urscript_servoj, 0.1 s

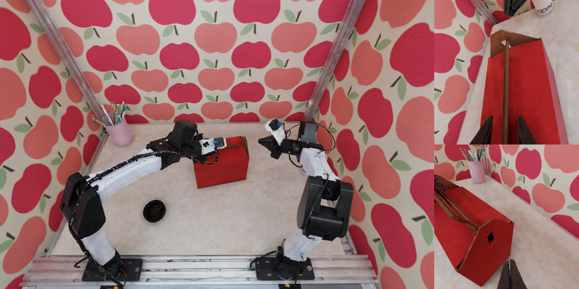R joints -14 94 68 -20 -61 -43, 420 -255 217, 54 76 -36, 82 -57 1, 0. L joints -40 102 87 -19 12 46, 379 -62 227, 48 -67 -56, -84 -16 -52, 26. Camera -139 -82 861, 65 1 -76, -1 -100 -2
servoj([-0.2360, 1.6339, 1.1931, -0.3571, -1.0566, -0.7457]) # right
rq_move(255) # right
servoj([-0.6988, 1.7876, 1.5156, -0.3375, 0.2040, 0.8090]) # left
rq_move(185) # left

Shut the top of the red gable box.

rq_move(212) # left
